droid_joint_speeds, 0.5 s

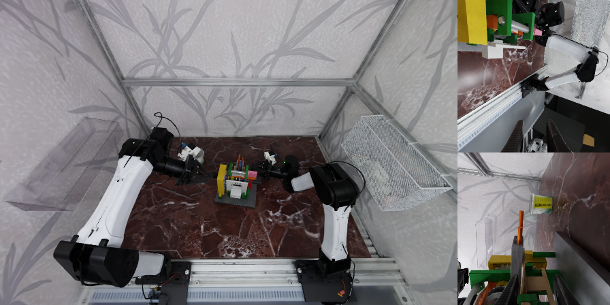R joints 11 127 56 59 -61 74, 431 -74 95, 31 95 -10, 7 -13 -99, 38. L joints -7 84 90 -85 58 -15, 240 131 317, -1 -85 -53, 2 -53 85, 23. Camera -51 61 800, 64 -1 -77, -1 -100 0

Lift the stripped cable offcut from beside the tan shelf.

[0.02, 0.05, 0.01, 0.11, 0.00, 0.17, 0.60, 0.00, -0.01, -0.01, 0.01, 0.00, -0.02, 0.76]
